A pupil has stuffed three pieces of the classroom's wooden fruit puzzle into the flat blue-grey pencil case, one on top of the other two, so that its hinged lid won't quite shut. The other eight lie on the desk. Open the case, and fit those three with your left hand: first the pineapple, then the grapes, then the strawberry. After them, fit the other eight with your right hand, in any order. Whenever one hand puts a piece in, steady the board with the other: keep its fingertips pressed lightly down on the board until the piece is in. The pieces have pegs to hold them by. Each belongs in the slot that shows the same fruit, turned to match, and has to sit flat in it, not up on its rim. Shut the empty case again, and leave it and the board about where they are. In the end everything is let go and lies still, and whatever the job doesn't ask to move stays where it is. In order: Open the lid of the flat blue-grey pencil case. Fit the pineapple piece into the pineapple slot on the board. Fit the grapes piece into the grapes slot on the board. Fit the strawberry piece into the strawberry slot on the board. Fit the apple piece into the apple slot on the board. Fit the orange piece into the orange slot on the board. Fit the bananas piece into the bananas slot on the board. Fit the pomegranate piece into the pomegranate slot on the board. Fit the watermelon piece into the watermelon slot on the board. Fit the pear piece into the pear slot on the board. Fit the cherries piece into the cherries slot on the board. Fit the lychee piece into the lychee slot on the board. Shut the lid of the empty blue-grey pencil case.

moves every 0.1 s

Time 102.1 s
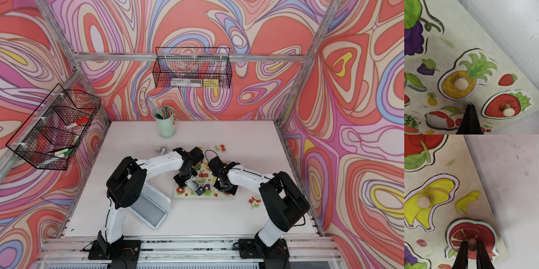C551 R537726342510596524591501458012 L485729351496600498422496438000

R499504500 L499504498
R499504500 L499504498
R499504499 L499504498
R499504499 L499504498
R499504499 L499504499
R499504499 L499504498
R499504499 L499504498
R498499501501500501490 L499504498
R497494502502500502490 L499504498
R498496502502500501514 L499504498
R499497502 L499504498
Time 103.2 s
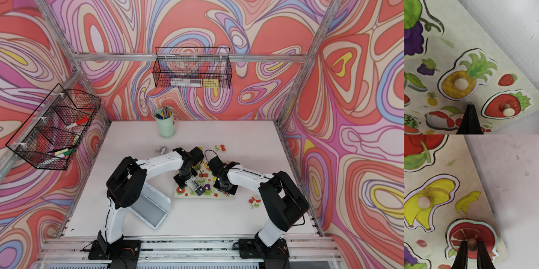C551 R537726342510596525591501458019 L485729351496600498422496438000

R497497502 L499504498
R495498502502500502488 L499504498
R494498502502500502488 L499504498
R494498501502500501493 L499504498
